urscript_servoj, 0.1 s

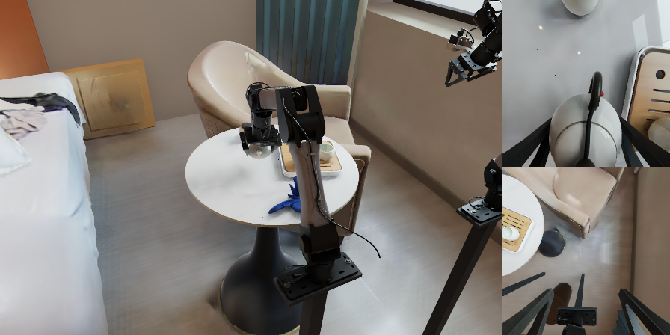R joints -12 76 99 -85 -5 -12, 274 -350 302, 46 0 -89, 2 -100 1, 92. L joints -7 123 101 -48 4 6, 489 243 70, 32 -9 -94, -24 -97 2, 83. Camera -483 705 761, 75 -33 -58, -41 -91 -1
servoj([-0.2146, 1.3344, 1.7226, -1.4792, -0.0888, -0.2116]) # right
rq_move(0) # right
servoj([-0.1237, 2.1413, 1.7647, -0.8440, 0.0645, 0.0972]) # left
rq_move(24) # left

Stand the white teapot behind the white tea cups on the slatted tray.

servoj([-0.2026, 2.0997, 1.7775, -0.8084, 0.0106, -0.0181]) # left
rq_move(40) # left
